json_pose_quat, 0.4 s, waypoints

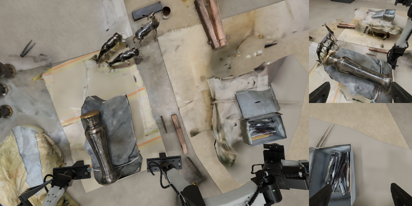R 121 -751 185, 4 -71 -70, -100 -8 2, 93. L 128 121 319, 42 -77 -48, -88 -47 -1, 93. Camera 449 -213 849, -8 -4 -100, -8 -100 4
{"right": {"position": [0.121, -0.751, 0.185], "rotation": [0.268, 0.679, -0.624, 0.276], "gripper": 0.093}, "left": {"position": [0.128, 0.121, 0.319], "rotation": [0.260, 0.736, -0.443, 0.441], "gripper": 0.093}}

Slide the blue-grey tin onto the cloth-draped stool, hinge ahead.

{"right": {"position": [0.125, -0.735, 0.205], "rotation": [0.261, 0.684, -0.617, 0.287], "gripper": 0.094}, "left": {"position": [0.128, 0.122, 0.319], "rotation": [0.259, 0.737, -0.442, 0.440], "gripper": 0.094}}
